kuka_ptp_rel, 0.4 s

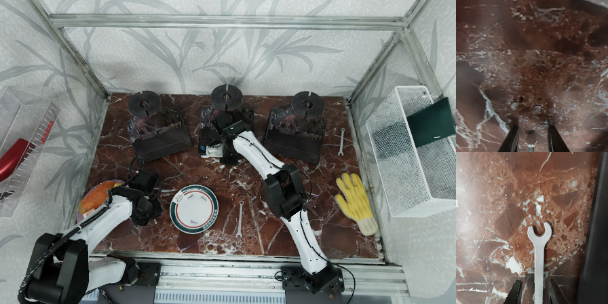R joints 33 144 126 -64 -8 -58, 422 -5 23, 4 18 -98, 100 1 4, 26. L joints -12 83 37 -44 -2 -44, 194 259 14, 0 0 -100, 51 -86 0, 27. Camera 28 -32 927, 43 2 -90, 3 -100 -1

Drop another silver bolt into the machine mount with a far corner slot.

R: PTP_REL {A1 -0.03, A2 0.35, A3 0.67, A4 -0.64, A5 0.02, A6 0.00}
R: GRIP(26.1)
L: PTP_REL {A1 -0.16, A2 -0.03, A3 0.08, A4 -0.06, A5 0.00, A6 -0.15}
L: GRIP(28.2)
